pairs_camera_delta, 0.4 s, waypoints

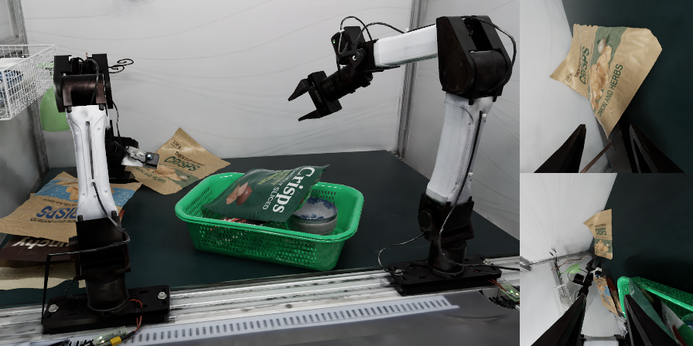R 94 -159 1120, -71 35 61, 44 90 -1, 48. L -348 -20 1262, 24 30 92, -17 95 -27, 56. Camera 507, 0 -93 -36

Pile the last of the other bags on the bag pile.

R: position x=+1 y=-7 z=+0 rotation rx=+2.1 ry=+1.1 rz=+1.4 grip=-1 | L: position x=+7 y=+14 z=+11 rotation rx=+0.5 ry=+1.9 rz=+0.3 grip=+1
